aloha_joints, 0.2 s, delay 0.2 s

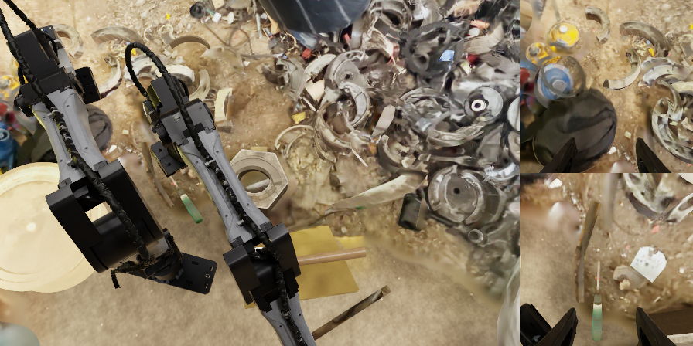R joints 44 145 145 -74 -10 -5, 171 317 101, -6 31 -95, 96 -23 -14, 56. L joints 46 79 63 -36 6 10, 135 549 178, 29 55 -79, 86 -50 -3, 56. Camera -5 -50 928, 29 24 -93, 64 -77 0
[0.807, 1.387, 1.102, -0.629, 0.097, 0.177, 0.60, 0.766, 2.526, 2.525, -1.291, -0.175, -0.095, 0.60]

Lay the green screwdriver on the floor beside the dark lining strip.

[0.807, 1.387, 1.102, -0.629, 0.097, 0.177, 0.60, 0.767, 2.523, 2.546, -1.299, -0.165, -0.095, 0.60]
